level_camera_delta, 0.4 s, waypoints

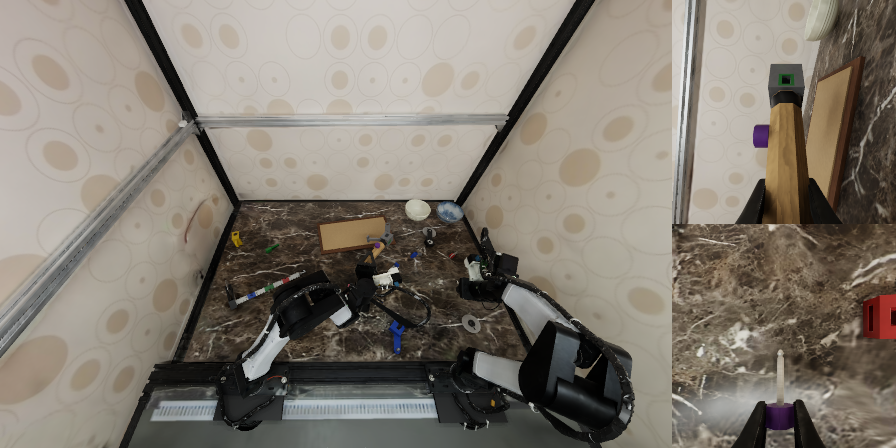R 446 744 309, -2 92 39, 99 7 -13, 17. L 125 692 411, 26 4 96, 20 98 -9, 28. Camera 799, 0 77 63, 100 0 0

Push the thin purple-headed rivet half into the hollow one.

R368473482520464540483 L462483474461514462472
